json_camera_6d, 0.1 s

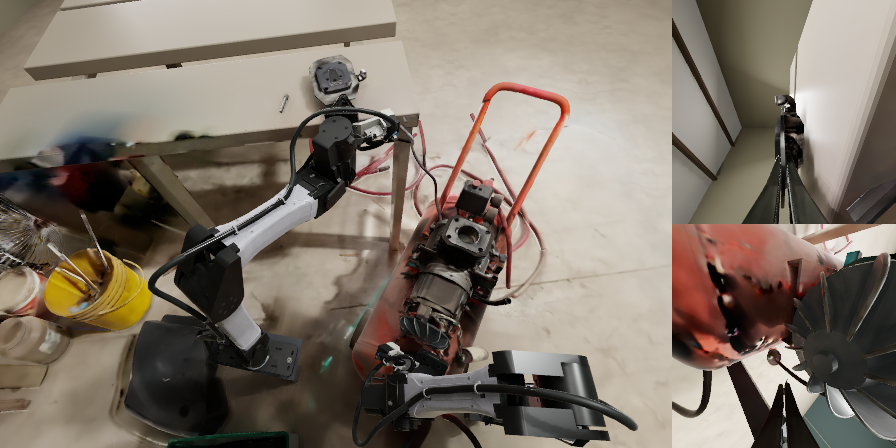R 225 314 803, 43 -10 90, 26 -94 -23, 0. L 16 -266 748, 4 -89 46, 9 47 88, 4. Camera 1343, -9 -49 -87
{"right": {"position": [0.225, 0.314, 0.803], "rotation": [-0.864, -0.334, 0.377, 0.260, -0.937, -0.235], "gripper": 0.000}, "left": {"position": [0.016, -0.266, 0.748], "rotation": [0.995, -0.008, -0.102, 0.094, 0.465, 0.880], "gripper": 0.004}}

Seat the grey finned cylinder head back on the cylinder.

{"right": {"position": [0.205, 0.295, 0.764], "rotation": [-0.870, -0.369, 0.328, 0.310, -0.925, -0.220], "gripper": 0.000}, "left": {"position": [0.014, -0.282, 0.717], "rotation": [0.994, -0.014, -0.113, 0.107, 0.455, 0.884], "gripper": 0.000}}
